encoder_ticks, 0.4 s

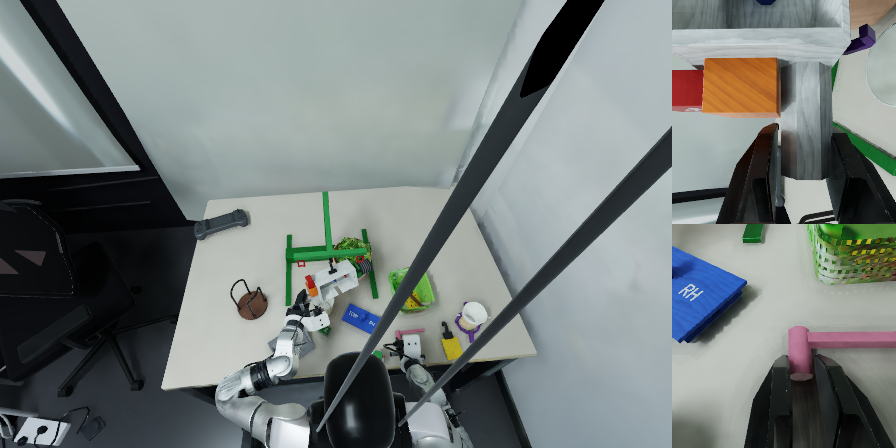R joints 15 -32 9 -29 37 25 -16, 252 -174 10, 87 8 -49, 7 -100 -4, 14. L joints -41 61 -42 -46 19 62 -18, 347 117 175, 93 -20 -29, -32 -15 -93, 24. Camera -59 41 1023, 62 -3 -78, -6 -100 -1
2224,1688,2145,1717,2473,2336,1868,14,1584,2745,1575,1528,2264,2759,1842,24

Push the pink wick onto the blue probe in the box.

2230,1655,2093,1619,2555,2426,1826,0,1584,2745,1575,1528,2264,2759,1842,0
